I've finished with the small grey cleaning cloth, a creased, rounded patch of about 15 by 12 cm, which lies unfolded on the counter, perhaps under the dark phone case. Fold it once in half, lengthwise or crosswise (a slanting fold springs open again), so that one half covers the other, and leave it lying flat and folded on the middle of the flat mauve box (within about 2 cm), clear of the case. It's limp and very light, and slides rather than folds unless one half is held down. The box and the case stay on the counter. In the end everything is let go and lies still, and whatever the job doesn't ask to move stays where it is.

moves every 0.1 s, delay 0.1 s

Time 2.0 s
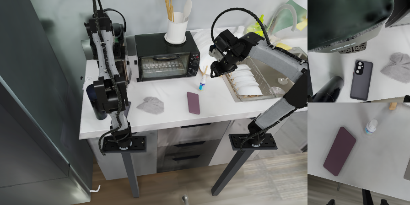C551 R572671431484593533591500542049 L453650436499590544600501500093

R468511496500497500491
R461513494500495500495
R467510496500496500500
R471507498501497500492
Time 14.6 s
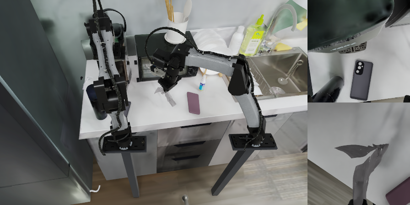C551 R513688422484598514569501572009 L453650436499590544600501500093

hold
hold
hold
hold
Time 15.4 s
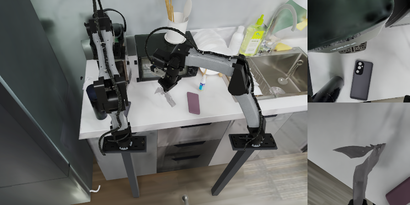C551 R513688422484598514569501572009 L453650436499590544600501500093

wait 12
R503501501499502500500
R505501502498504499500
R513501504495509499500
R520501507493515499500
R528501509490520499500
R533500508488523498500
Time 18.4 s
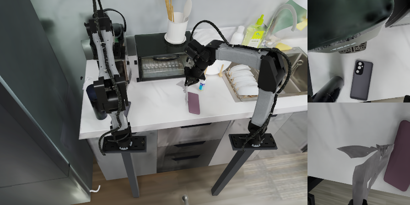C551 R540689433465593507593534510009 L453650436499590544600501500093

R507495502499510508500
R506494501499508507500
R506495501499508506500
R507496502499508506500
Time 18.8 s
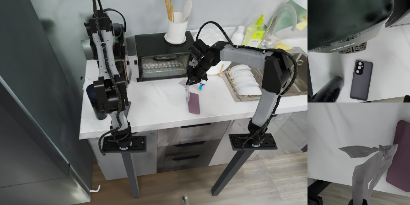C551 R542688435460591509591540502009 L453650436499590544600501500093

R506497500499506505500
R504496499499504504500
R502496498500503503500
R502496498500502502500
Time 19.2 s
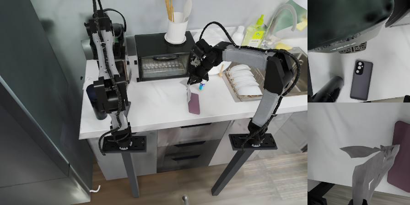C551 R543688435457590510590543498009 L453650436499590544600501500093

R502497498
R503497497
R503497498
R502498499
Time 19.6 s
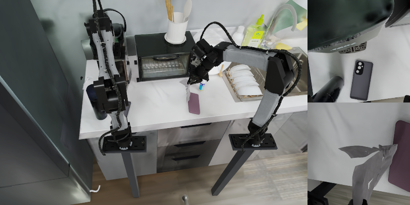C551 R544688435457589510590544497009 L453650436499590544600501500093

hold
hold
hold
hold
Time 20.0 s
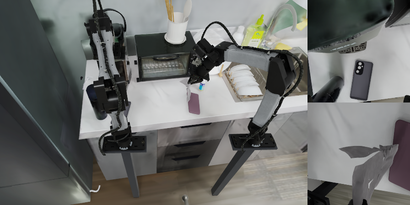C551 R544687435456589511590544497009 L453650436499590544600501500093

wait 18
R500502500
R500504501498500500500
R500508503497499500500
R500511504495497500500
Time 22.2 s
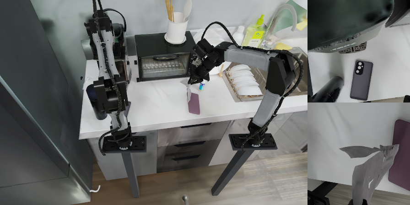C551 R544688435456589510589544496009 L453650436499590544600501500093

R500516505493496500500
R499518505493494500500
R501514504494494499500
R503511503495494499500
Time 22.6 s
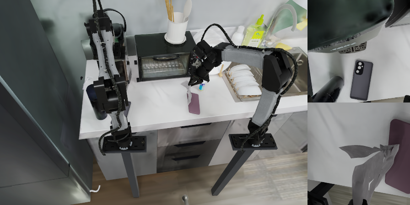C551 R546693437457590504590543493009 L453650436499590544600501500093

R507508501497495497500
R511507501498496496500
R514508499500496493500
R518511498500497491500
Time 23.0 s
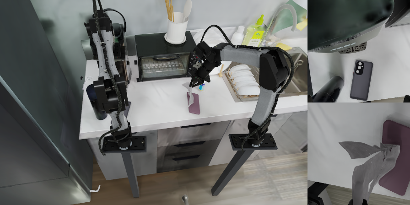C551 R548696438459591500591541494009 L453650436499590544600501500093

R520515496501498489500
R521518495501499487500
R519516495502499488500
R515512496503499489500
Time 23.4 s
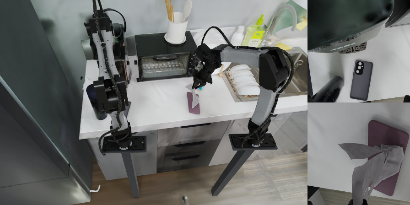C551 R552700437465594501594535494009 L453650436499590544600501500093

R513510496503499491500
R511508496503499492500
R508506496504498492500
R505503497504498494500
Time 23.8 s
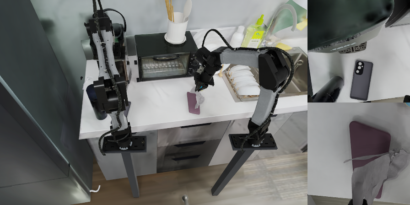C551 R557704437473596502596527493009 L453650436499590544600501500093

R504502497504498494500
R505502497504499494500
R504501497503499495500
R503499498503499497500
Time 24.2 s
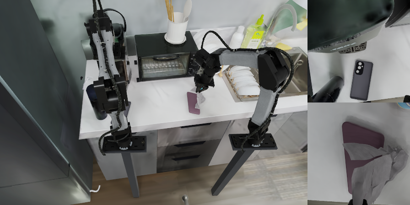C551 R558706436478597504597522495009 L453650436499590544600501500093

R501497498502499498500
R501497498
R501496498
R501496498
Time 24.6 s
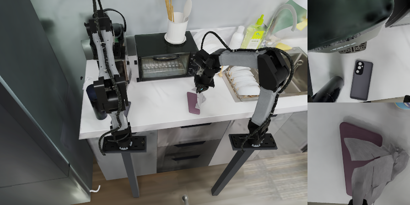C551 R558706436479598504598521495009 L453650436499590544600501500093

R500496498
R500497498
R501498498
R501499499
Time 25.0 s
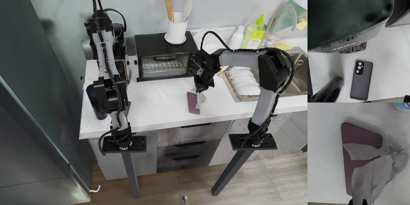C551 R558705436480598506598521496009 L453650436499590544600501500093

hold
hold
hold
hold
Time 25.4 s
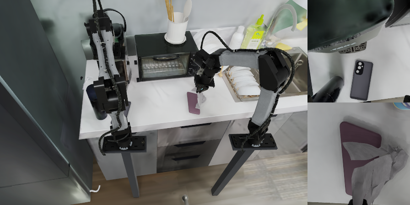C551 R558705436480598506598520496009 L453650436499590544600501500093

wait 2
R497495500501500499500
R495492500502500497500
R489486501504501494500
R484483502505502491500
R477490503505502489500
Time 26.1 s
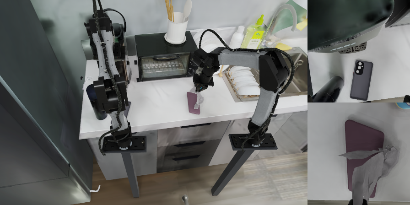C551 R556701435482598508598518498009 L453650436499590544600501500093

R474502503503503486500
R472518502501504485500
R471524502500504486500
R471527503500504489500
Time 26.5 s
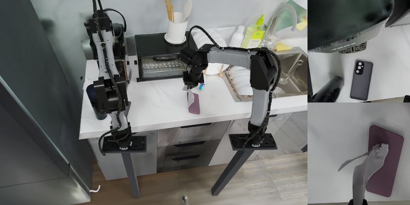C551 R542699436492599514600508500009 L453650436499590544600501500093

R471528504500504491500
R471530504500504493500
R470533503500504495500
R470534501500503496500
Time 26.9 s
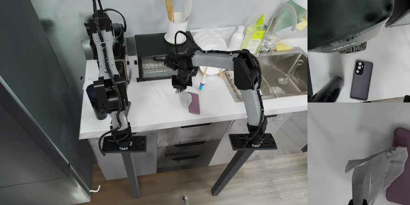C551 R532705437496599514600504499009 L453650436499590544600501500093

R471534500500503496500
R475532498500502497500
R480531495500502497500
R487530491500502497500
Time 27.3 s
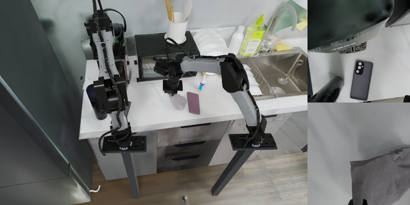C551 R522713435498599514600503498009 L453650436499590544600501500093

R488528491501503498500
R489527491501502498500
R492528491501502498500
R496529493501502497500
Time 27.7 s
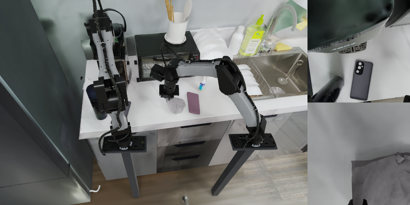C551 R518716431497599515600503498009 L453650436499590544600501500093

R499528494501502496500
R500527495500502496500
R501527496500502496500
R502527495500502496500
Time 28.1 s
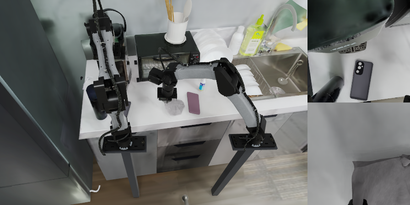C551 R515718429496599516600504498009 L453650436499590544600501500093

R504526496500502495500
R503525496500501495500
R503525497500501495500
R504523498499501495500
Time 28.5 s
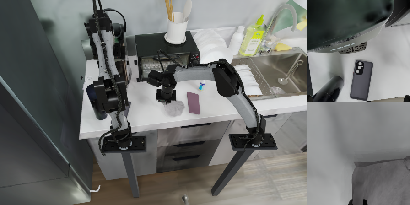C551 R514720428497599516600504497009 L453650436499590544600501500093

R505522499499501496500
R505520500499501496500
R505519500500501496500
R506519500499501496500
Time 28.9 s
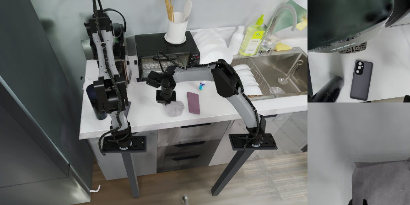C551 R514721427497599516600504498009 L453650436499590544600501500093

R506519500499501496500
R506518500499501496500
R505512500500501497500
R503505501
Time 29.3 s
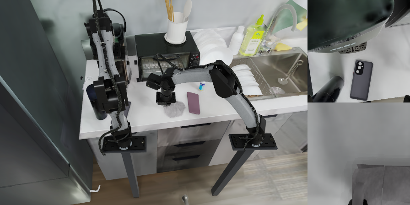C551 R515725427499599516600502497009 L453650436499590544600501500093

hold
hold
hold
hold
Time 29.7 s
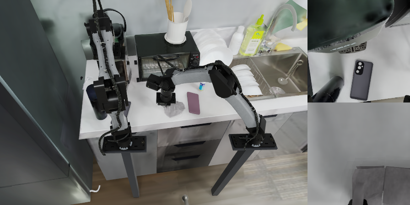C551 R515726427499599516600501496009 L453650436499590544600501500093

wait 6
R500498499
R500496498
R499491496499500499500
R498485493498500499500
R496479491
R492475490497500501500
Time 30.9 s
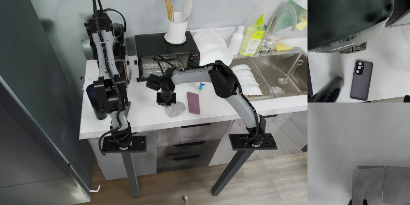C551 R516724427502599516600499496009 L453650436499590544600501500093

R492472490497499503500
R493470490496499504500
R499466492495499506500
R501457494495499510500
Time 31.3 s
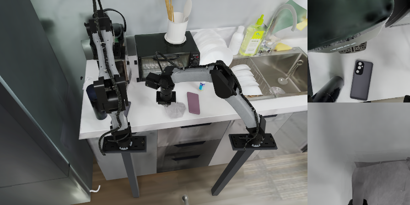C551 R516721425503599513600497496009 L453650436499590544600501500093

R504449498495499515500
R508443501495499518500
R508447508495499522500
R506453512496498525500
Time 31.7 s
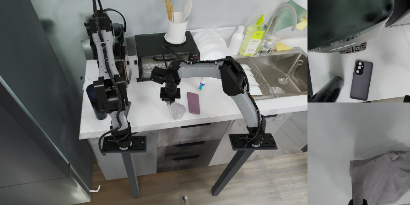C551 R520712423496600508600505495009 L453650436499590544600501500093

R504460513497496529500
R500462515499495533500
R496461517500494536500
R492458520502494539500
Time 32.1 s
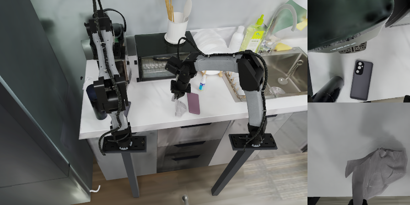C551 R529706426478597502597522491009 L453650436499590544600501500093

R489458520503494538500
R488458518504493537500
R485460515505493532500
R484462511505493527500
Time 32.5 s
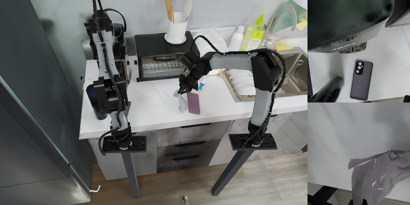C551 R533702431453588501588547489009 L453650436499590544600501500093

R483465508506493521500
R484468506506494516500
R486470505506495513500
R488472505506495511500
